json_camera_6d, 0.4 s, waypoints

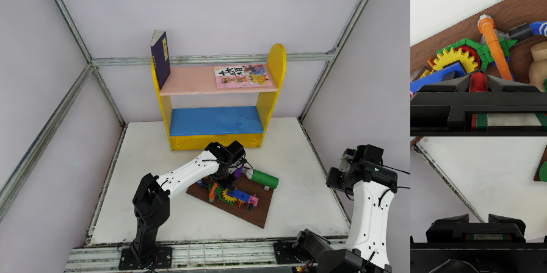R 489 176 703, 24 31 92, -88 -32 34, 32. L 72 197 795, 12 57 82, -64 -58 50, 21. Camera 877, -2 -65 -76
{"right": {"position": [0.489, 0.176, 0.703], "rotation": [-0.401, 0.894, -0.198, -0.884, -0.322, 0.338], "gripper": 0.032}, "left": {"position": [0.072, 0.197, 0.795], "rotation": [-0.755, 0.584, -0.297, -0.645, -0.581, 0.497], "gripper": 0.021}}

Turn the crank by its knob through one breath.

{"right": {"position": [0.489, 0.177, 0.703], "rotation": [-0.400, 0.895, -0.198, -0.885, -0.321, 0.336], "gripper": 0.031}, "left": {"position": [0.098, 0.179, 0.806], "rotation": [-0.756, 0.597, -0.268, -0.639, -0.586, 0.498], "gripper": 0.009}}
